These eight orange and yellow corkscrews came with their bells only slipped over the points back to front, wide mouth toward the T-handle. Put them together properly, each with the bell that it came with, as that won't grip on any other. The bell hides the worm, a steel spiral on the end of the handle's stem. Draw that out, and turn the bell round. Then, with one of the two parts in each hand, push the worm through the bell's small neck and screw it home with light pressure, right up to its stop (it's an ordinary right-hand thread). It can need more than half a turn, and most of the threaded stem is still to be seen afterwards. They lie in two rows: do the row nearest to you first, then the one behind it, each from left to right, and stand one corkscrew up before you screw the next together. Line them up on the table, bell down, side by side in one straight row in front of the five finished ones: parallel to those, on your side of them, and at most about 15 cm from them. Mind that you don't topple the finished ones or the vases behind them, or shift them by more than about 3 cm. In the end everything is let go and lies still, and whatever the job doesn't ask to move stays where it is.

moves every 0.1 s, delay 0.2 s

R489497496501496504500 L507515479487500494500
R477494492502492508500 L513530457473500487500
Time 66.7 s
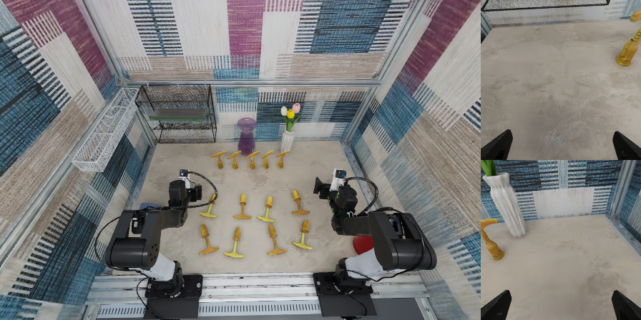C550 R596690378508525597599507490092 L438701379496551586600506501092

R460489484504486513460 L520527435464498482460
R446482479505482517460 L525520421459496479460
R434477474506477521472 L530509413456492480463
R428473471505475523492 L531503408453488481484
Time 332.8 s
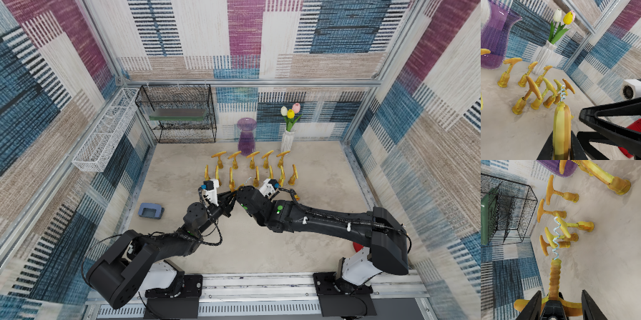C550 R504671351468553579548581465035 L495672352570502572560443444012

R558534517510477464510
R558532518511473464500
R559531519513470465500 L500500499496500497490
R558530521514467465500 L500501499492501493490
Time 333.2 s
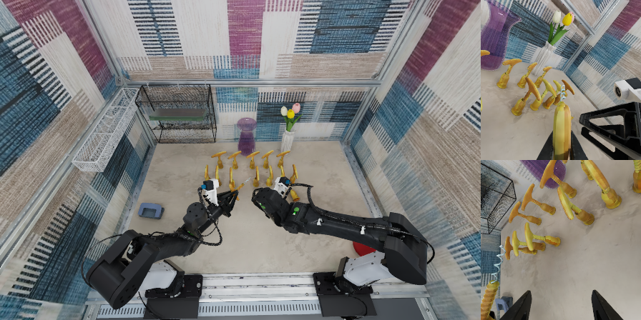C550 R524684355475560576578559479054 L495671352570502572560443443012

R557530521515467467500 L498501500478501478490
R555528521516468469500 L497501502466502465490
R549525519515470473500 L494501504453502452490
R545522518515473475500 L491501506445502444490
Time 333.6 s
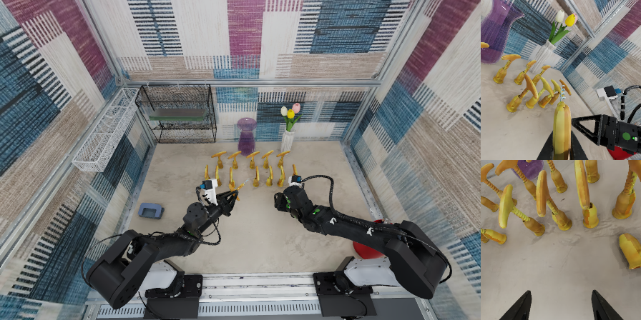C550 R548699360478565573596528503054 L495671353570502572550427453012

R537518516512479481500 L490501507442502440490
R532519512508484484500 L491502507441502439490
R519511508505489490500 L493501506454502451490
R509504505504493495500 L495501506465501463490
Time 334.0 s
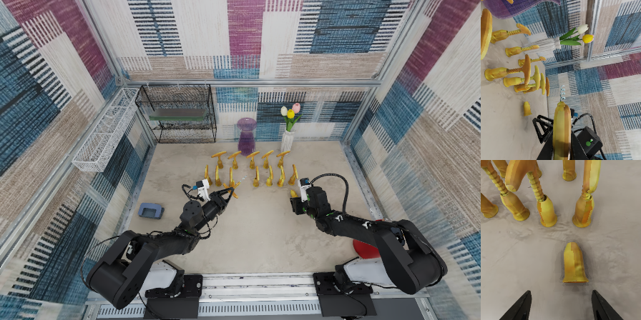C550 R565709364481566573598506521054 L490672356569502573501400502012

R502499503504495498500 L498499504479501478490
R501499502503497500500 L500496502489501487490
R502500501 L502496501495502493490
R502500501 L502496501498501497490
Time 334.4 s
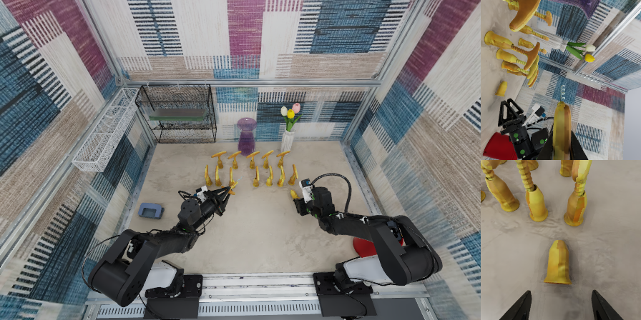C550 R567709365479565573596501526054 L488673357568503573474408528012

R502501501 L501496502
R502501500 L501496502
R502501500 L501497501
hold
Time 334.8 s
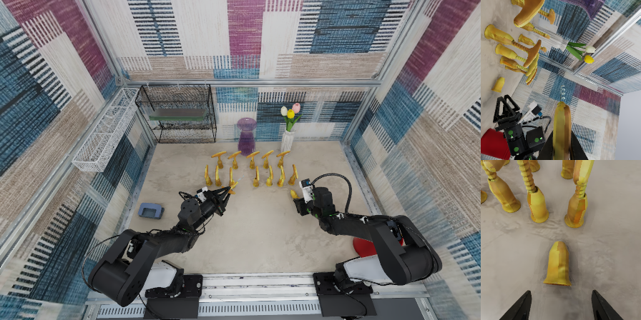C550 R567709365479564574596500527054 L489673357569503573470410531012

hold
hold
hold
hold
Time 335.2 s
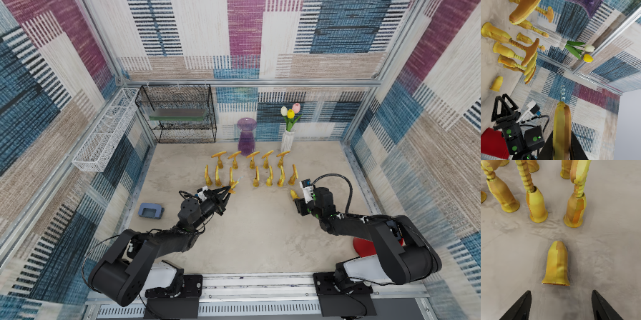C550 R567709365478564574596501528054 L489673357569502572470410531012

hold
hold
hold
hold
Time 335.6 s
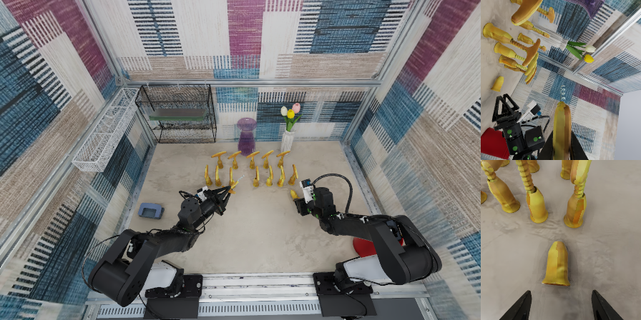C550 R567709365478564574596501528054 L489673357569503572470410532012

R494507516501504500500
R487513533503507501500
R485517536503506501500
R484509534506504502500
R490500526507503503500
R494505516503502501500
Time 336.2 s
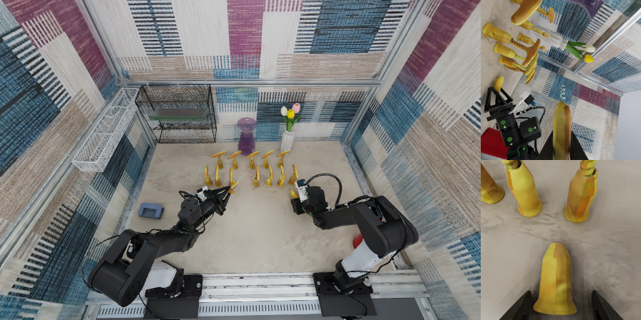C550 R565718370481567572597500525054 L489673357569503572470410532012

R496505508500502501460
R498506503499502500460
R500508497496502499465
R501509495495502498473
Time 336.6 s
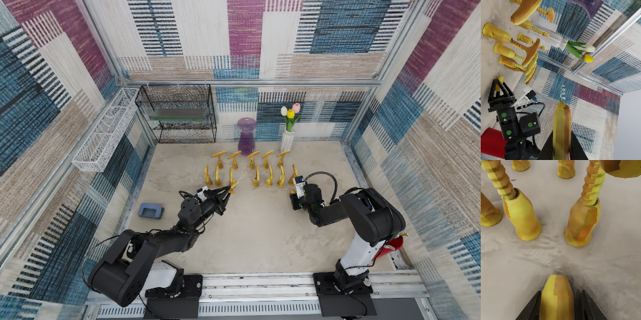C550 R563718376481562576597501524029 L489673357569503572470410532012

R501503493495502498473
R501496492495502498473
R503491485496502499490
R504486479499502500490
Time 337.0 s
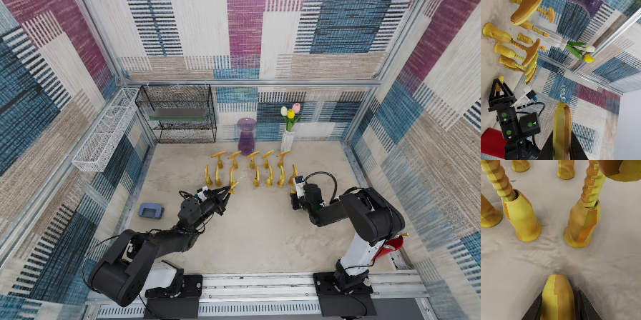C550 R564718376481563575597501524029 L489673357569503572470410532012

R505488471
R506493467
R505498472
R503499480
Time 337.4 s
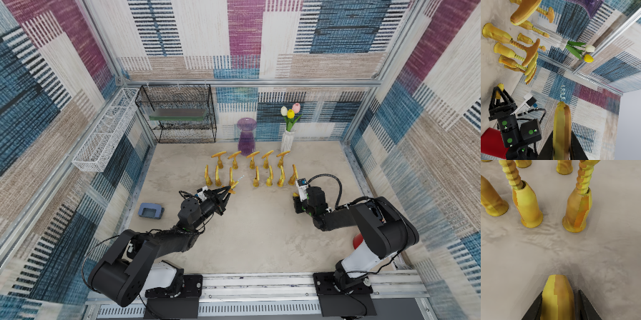C550 R566716367482564575597500524029 L489673357569503572471410532012

R500501490
R499501495
R498498500501501501527
R498497502501501501527
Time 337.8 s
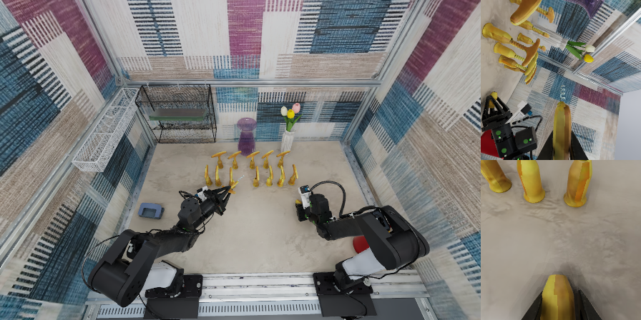C550 R567717361482565574597500524029 L489673357569503572471410532012

R497497502501501501523
R497497502
R497497502
R497497502
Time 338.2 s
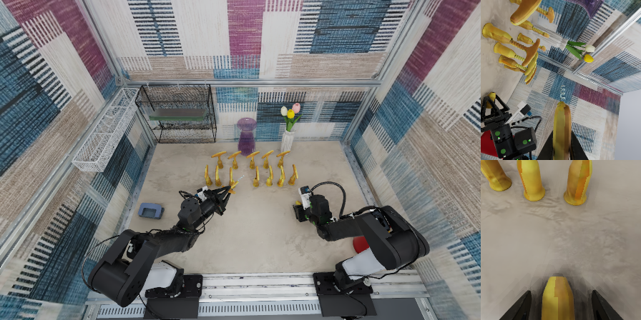C550 R567717361482565574597500524054 L489673357569503572471410532012

R505510481485501496500
R512523461470501491500
R512505462464501490500
R509487467463501490500
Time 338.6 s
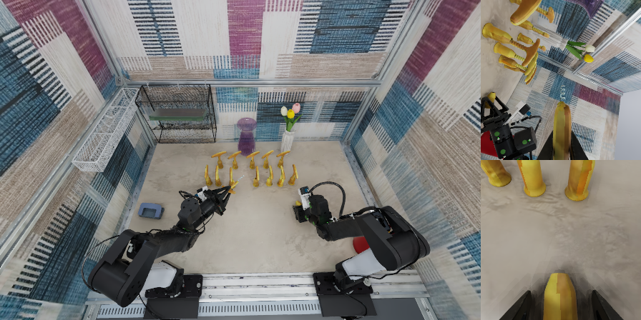C550 R567719359484571569597500523054 L489673357569503572471410532012

R504473483472500493500
R501470494480500495500
R503488488484500496500
R505500484487500497500
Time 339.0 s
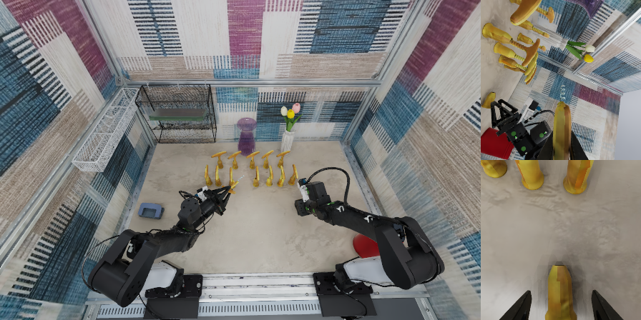C550 R567708360488584553598499522054 L489673357569503572471410532012

R506509482489500498500
R504508486492500499500
R502504491494500500500
R501503493495500500500
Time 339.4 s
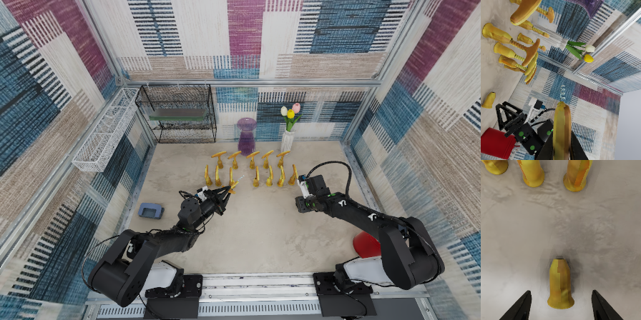C550 R567707358490588547597499522054 L489673357569503572471410532012

R501502495496500500500
hold
R499498501
R499498502
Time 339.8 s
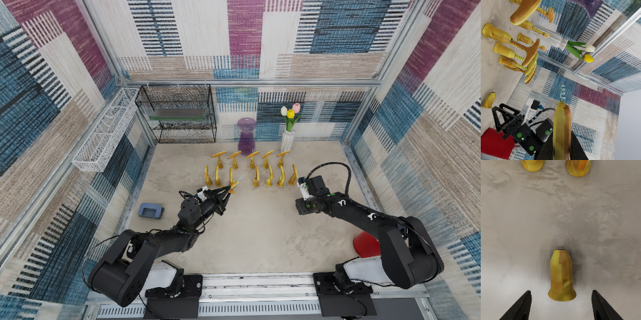C550 R568709355490590542597500523054 L489673357569503572471410532012

R500499502
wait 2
R498513509502499501500
R497527517503497501500
R497530516503497501500
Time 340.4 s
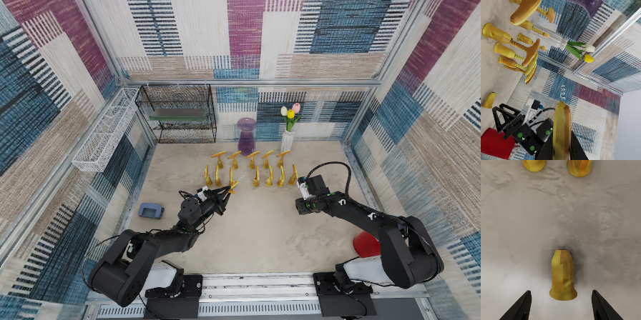C550 R567709356490590542597500523054 L489673357569503572471410532012

R498526511503497500500
R499516506503497500500
R500513503503498500500
R501512499501498499460
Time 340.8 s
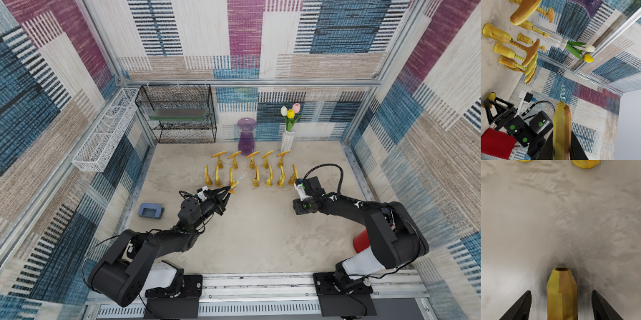C550 R566718360489590542597501524054 L489673357569503572471410532012

R503510496500498499460
R502506497501498499466
R503506496500498499473
R503506496500498499473
